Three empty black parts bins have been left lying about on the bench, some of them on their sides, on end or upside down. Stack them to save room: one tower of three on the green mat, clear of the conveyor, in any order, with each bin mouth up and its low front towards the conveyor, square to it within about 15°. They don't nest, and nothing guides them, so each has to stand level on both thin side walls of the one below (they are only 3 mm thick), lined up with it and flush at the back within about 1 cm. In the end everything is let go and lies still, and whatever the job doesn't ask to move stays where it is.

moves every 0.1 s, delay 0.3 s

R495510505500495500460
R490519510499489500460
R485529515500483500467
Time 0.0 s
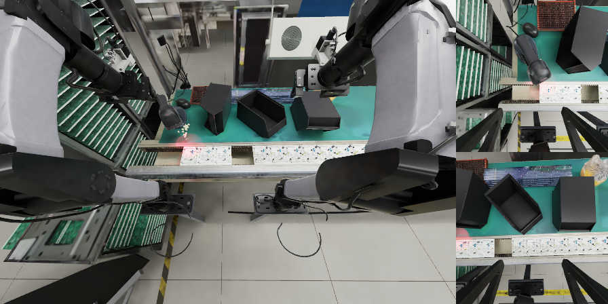C559 R563568344502587549600500496092 L426569344502588547600498500092

R479530520502478501487
R481520518504482501493
R480518520505481501500
R479522522505479501500
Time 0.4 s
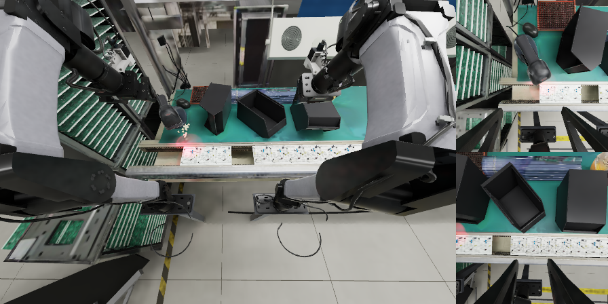C559 R562576345498590544600500504044 L426569344502588547600498500092

R481521518504481501500
R480525518504480502500
R478525520505479502500
R479521517504481502500
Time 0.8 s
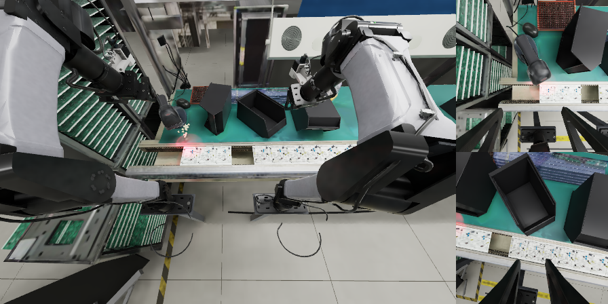C559 R557585349491590543598500521040 L426569344502588547600498500092

R478523518504481502500
R479522517505481502500
R479523515504482502500
R483515512503486502500
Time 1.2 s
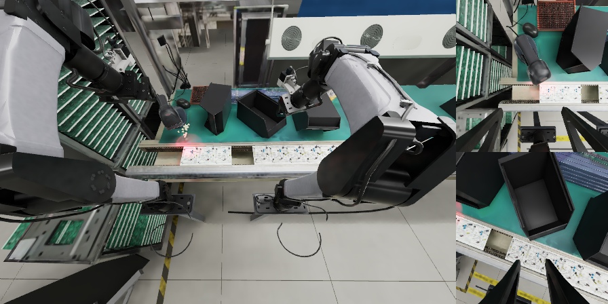C559 R553594353483590541593501537040 L426569344502588547600498500092

R485512511504487503500
R485510509504488503500
R485512507503489503500
R485511506502490503500
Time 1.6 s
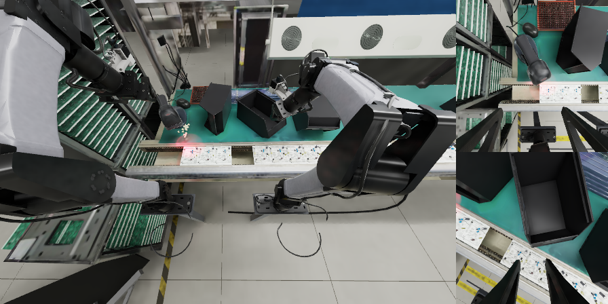C559 R550601356478589539587500549040 L426569344502588547600498500092

R486509506502491503500
R487508505502492503500
R487508504501492503500
R487508503501492503500
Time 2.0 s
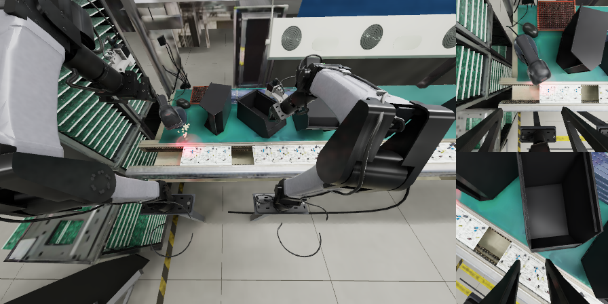C559 R548605357475589539583500555040 L426569344502588547600498500092

R488507503501493503500
R489505502500494503500
R490503501500495503500
R490502501500496503500
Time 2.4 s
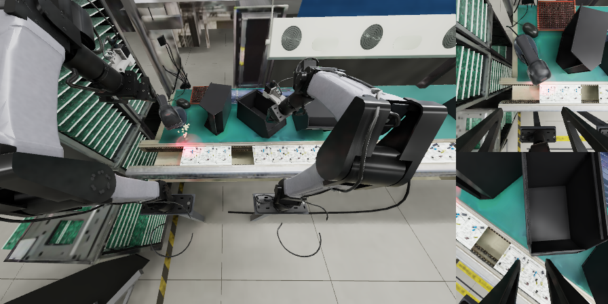C559 R547607359473588538581499559040 L426569344502588547600498500092

R491500501501496503500
R491500500500496503500
R491500500500496503500
R492501500500497503500
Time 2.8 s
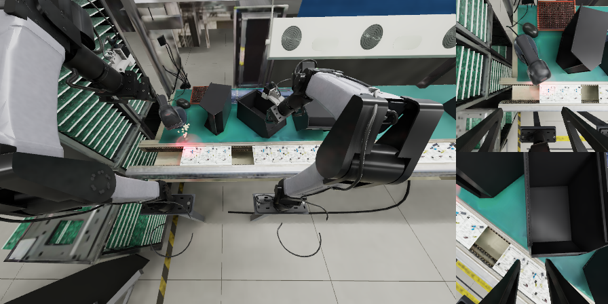C559 R546608359473588538580499560040 L426569344502588547600498500092

R495500500
R497500500
hold
hold
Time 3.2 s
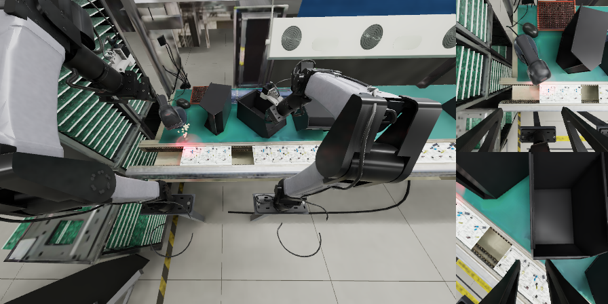C559 R544608359470588537578500563040 L426569344502588547600498500092

hold
hold
R496513506
R492525512
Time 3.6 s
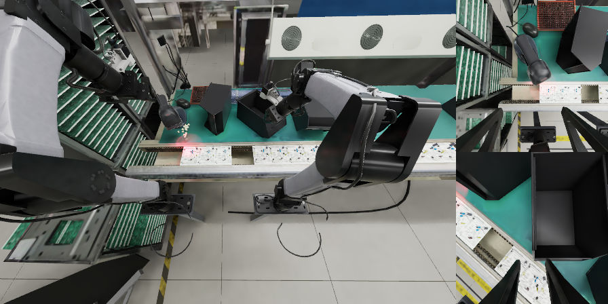C559 R544608359469587537578501563040 L426569344502588547600498500092

R490532515
R491531517
R495521518503504499500
R498514517504504498500
R502507513503504498474
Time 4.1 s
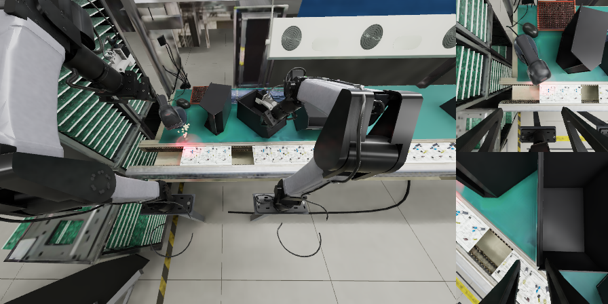C559 R540617361467588534575503566040 L426569344502588547600498500092

R505503509502504498474
R506501506501504498486
R505501503500504498500
R505501502499504498500
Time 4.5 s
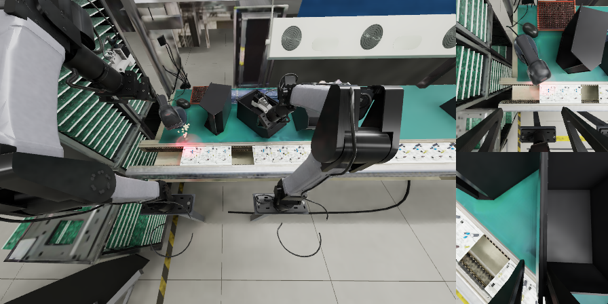C559 R538622364466587536575502566021 L426569344502588547600498500092

R505501502499504498500
R505501501499503498486
R504500501500502498486
R502500500
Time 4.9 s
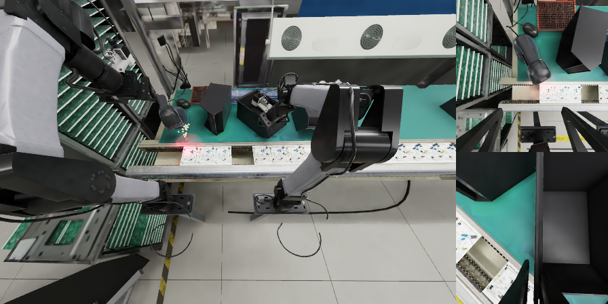C559 R538622365467587537576502565014 L426569344502588547600498500092

R502500500
R502500500
R502487500
R502474500
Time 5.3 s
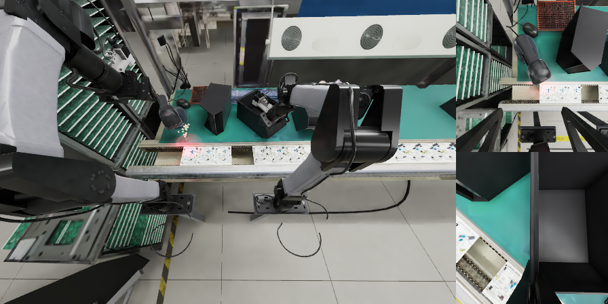C559 R538622365468587537577501564004 L426569344502588547600498500092

R501468497500507500497
R498463494500513503497
R498461492502519504497
R500457489502525504497
R501456493505528503497
R500457497507529503497
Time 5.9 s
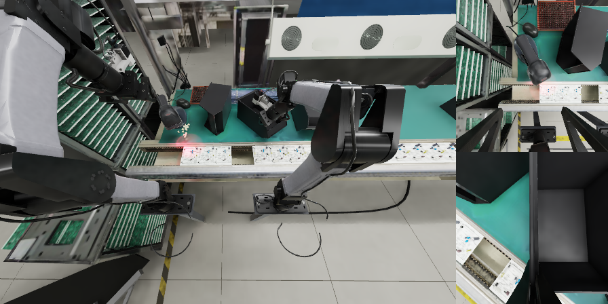C559 R538619364470589535581504559004 L426569344502588547600498500092

R500464511508529500497
R502470522508530498497
R503480536508527496497
R504483546509523495497
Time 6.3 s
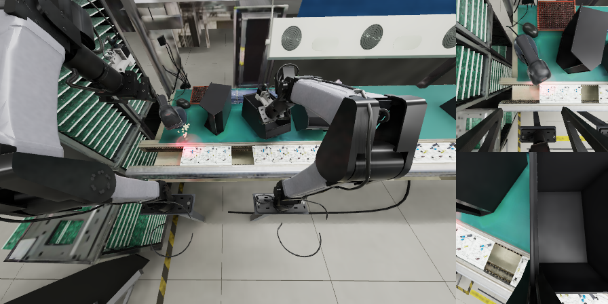C559 R536613360477589539593508536004 L426569344502588547600498500092

R505486549510519495497
R505484545512515495497
R506485539512512496497
R506486532511510497497
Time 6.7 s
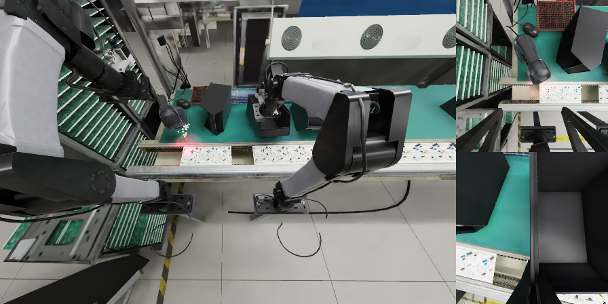C559 R534614365489592539599505515004 L426569344502588547600498500092

R505487529510507497497
R506487527510506497497
R507488527510506497497
R507489526510506497497
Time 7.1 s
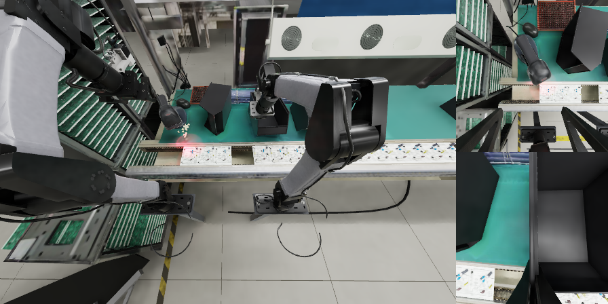C559 R534617371495591540600503506004 L426569344502588547600498500092

R506490526509505497497
R506490525509505497497
R506489524509504497497
R507487522509504498497
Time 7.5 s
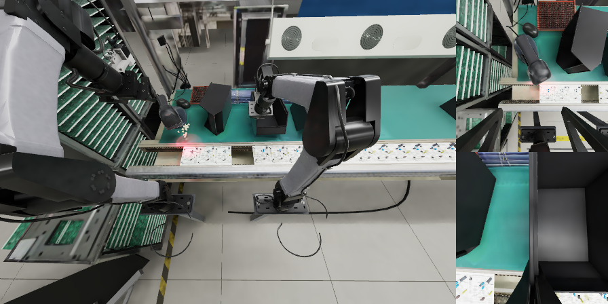C559 R533619373497591541600502503004 L426569344502588547600498500092

R506485520508503498497
R507484519508503498497
R506484519508502498497
R507484519508502498497
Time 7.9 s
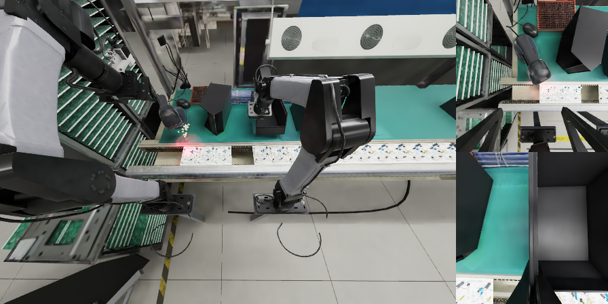C559 R533620374498591541600502501004 L426569344502588547600498500092

R505484517508502498497
R504485514507501498497
R504487510506501499497
R503490507505501499497
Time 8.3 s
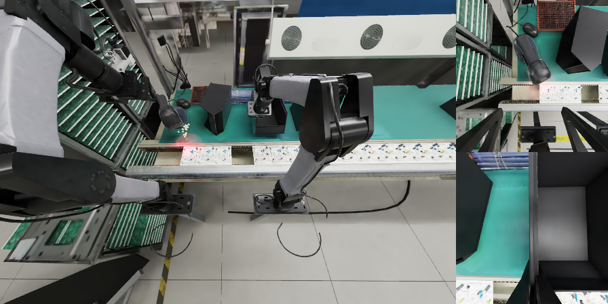C559 R533620376499591542600501501004 L426569344502588547600498500092

R502493504503500499497
R502495502
R501495501
R500496500
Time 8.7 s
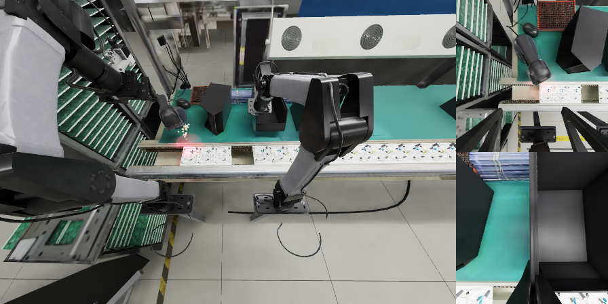C559 R534618378500589546600500499004 L426569344502588547600498500092

R500496500
R500497500
R500497500
R500497500
R499497500
R499497500
R500497500
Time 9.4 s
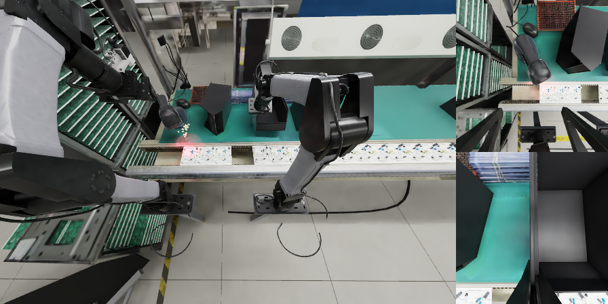C559 R534617379501588547600499499004 L426569344502588547600498500092

R500498499
R500498499
R500498499
R500498499
R500498499
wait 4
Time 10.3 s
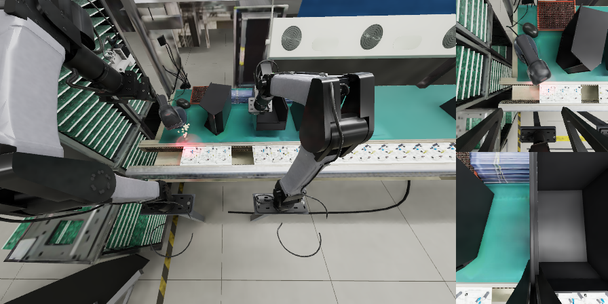C559 R534617379501588547600499500004 L426569344502588547600498500092

hold
R500506500500500501497
R500510500
R500513500501500501497
R499517499
R499520497500500500497
R499519497
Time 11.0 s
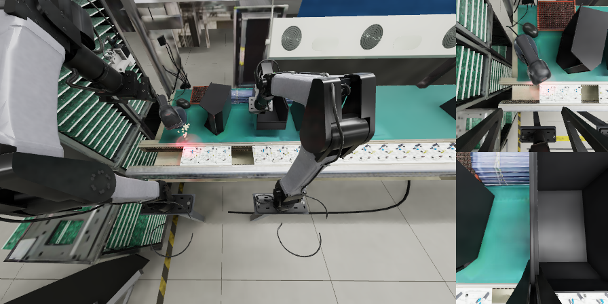C559 R535616380501587549600500499004 L426569344502588547600498500092

R499516498
R499515498
R499515498
R500515497499500500528
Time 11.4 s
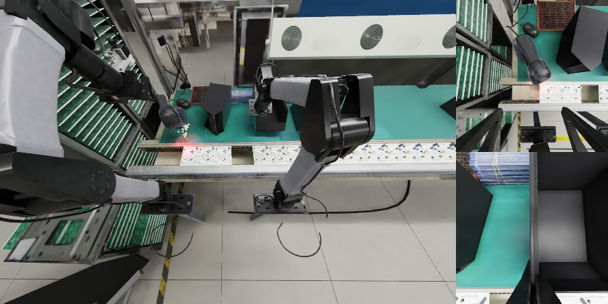C559 R535619380501587550600500499004 L426569344502588547600498500092

R500515496498500500528
R500517493497500500520
R500523487493499500500
R500527484490499500500
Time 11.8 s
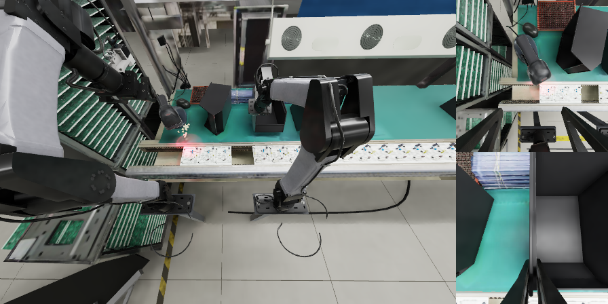C559 R535618382501584554600500499021 L426569344502588547600498500092

R500529482489499500500
R499527483490500500500
R499523485491500500500
R498517489493500501500
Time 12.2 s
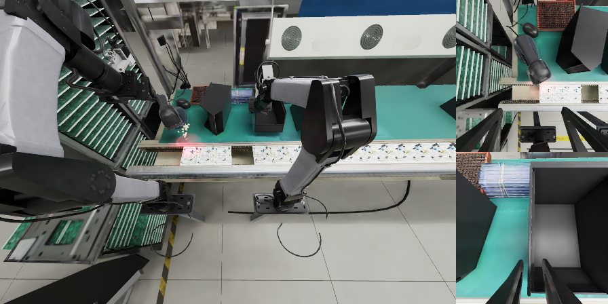C559 R535616383501582557600500499031 L426569344502588547600498500092

R498513492494499501500
R498511495495499501500
R498510496496500501500
R498507498
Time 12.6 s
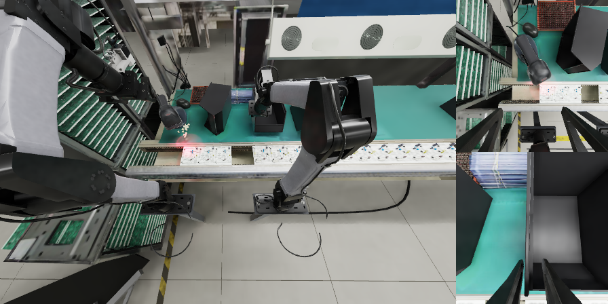C559 R535620380501584554600499499031 L426569344502588547600498500092

R498503499
hold
hold
hold
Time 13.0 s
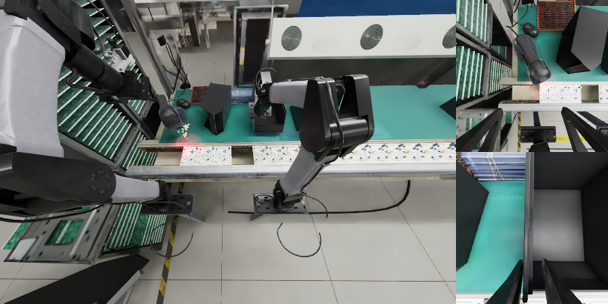C559 R535622379502586550600499499031 L426569344502588547600498500092

R499484492
R500469482
R496453473504500499500
R491437469510500499500
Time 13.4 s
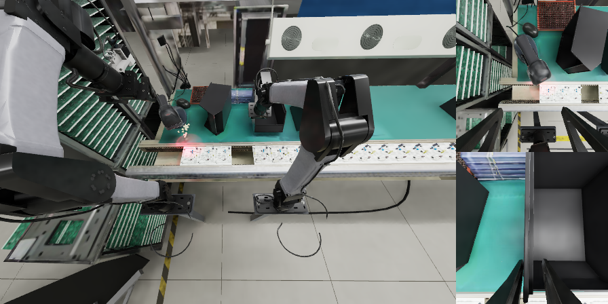C559 R535622379501587550600499499031 L426569344502588547600498500092

R478443471517499498540
R473462471519500496540
R477482476516502495540
R477488485519503495522
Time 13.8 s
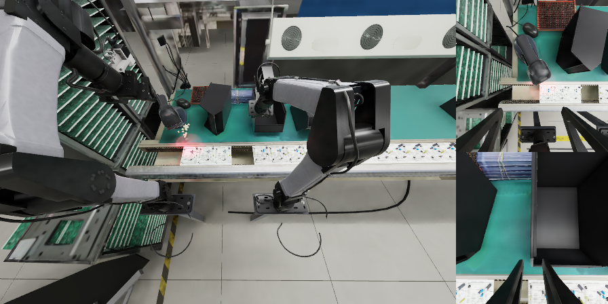C559 R533612372500586552600500500040 L426569344502588547600498500092

R476483492525505497512
R473480493528504499500
R472477493530505501500
R471476495531506502500
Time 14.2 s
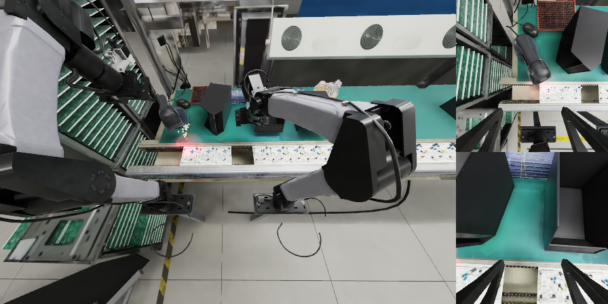C559 R522612360501581558600495505091 L426569344502588547600498500092

R471477494531506503500
R471477493531506505500
R472477493531507506500
R473477493530507507500
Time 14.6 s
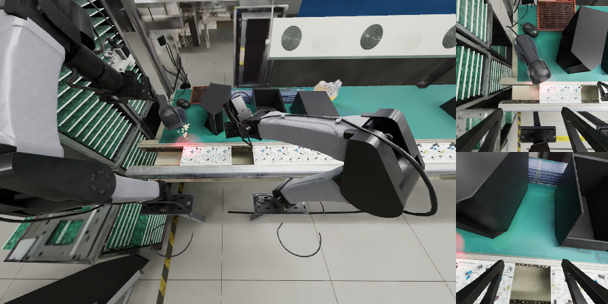C559 R511615352501570571599490509091 L426569344502588547600498500092

R470480495530508507500
R469484496530508507500
R476483499526509507500
R480480508525511508500
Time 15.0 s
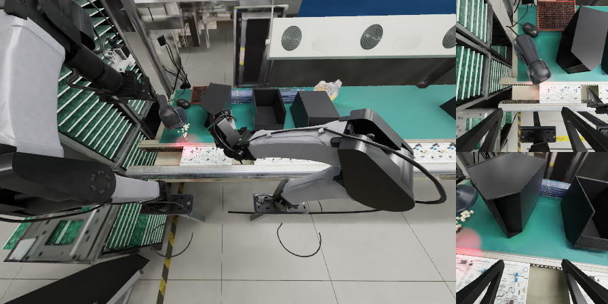C559 R500616346498554584599488510091 L426569344502588547600498500092

R481476517526513509500
R480479523525514508500
R478477526525514508500
R479470529524515510500
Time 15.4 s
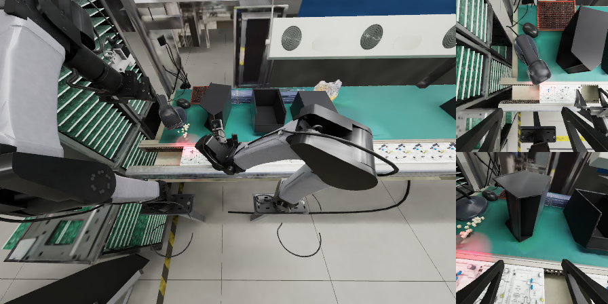C559 R491619344500538593599487506091 L426569344502588547600498500092

R483468528523515511500
R491470522519513510500
R497475519516512509500
R501478517513512507500
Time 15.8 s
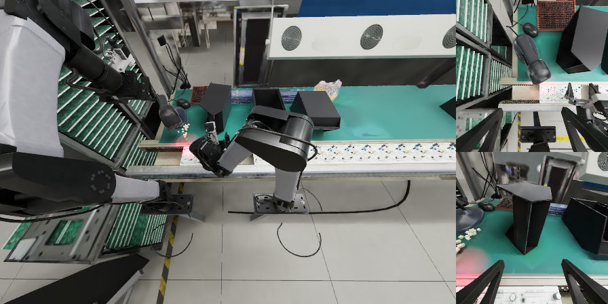C559 R484622351507522597599486495091 L426569344502588547600498500092

R502481516511512507500
R502483513510510506500
R503485511509509505500
R504488511508509505500
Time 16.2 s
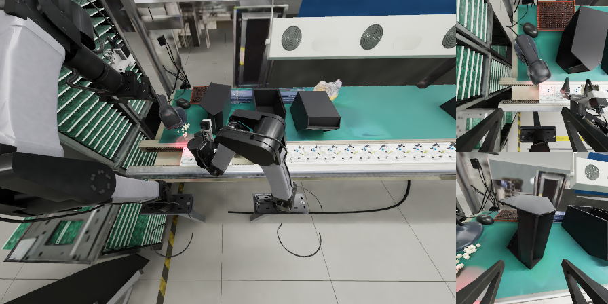C559 R480621356513510599599491488091 L426569344502588547600498500092

R504489511507509505500
R504489510506509505500
R504489507505507504500
R504490504504506503500
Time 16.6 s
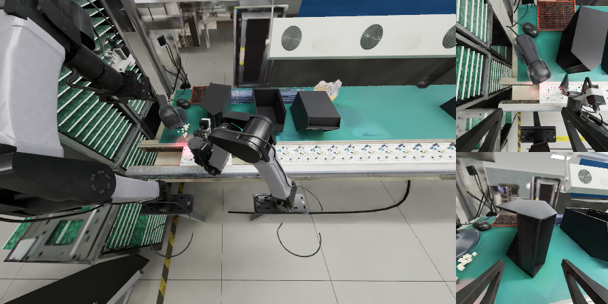C559 R480620359518505598598494483091 L426569344502588547600498500092

R505491503503505503500
R504491503503505503500
R504491503503505503500
R504492503503505503500
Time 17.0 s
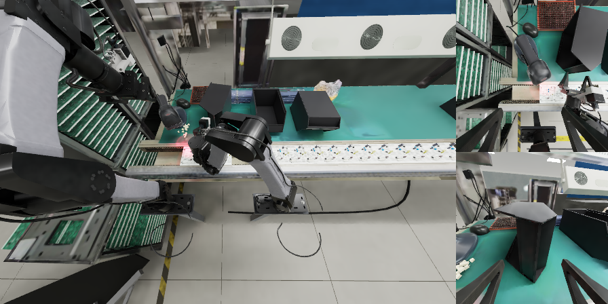C559 R480620361520503598598496480091 L426569344502588547600498500092

R504494502502504502500
R503497501
R502498500
R500499500
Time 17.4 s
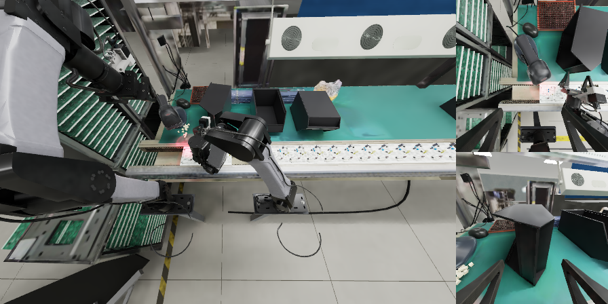C559 R480618361523501597597498477091 L426569344502588547600498500092

hold
hold
hold
R501502506500498501500
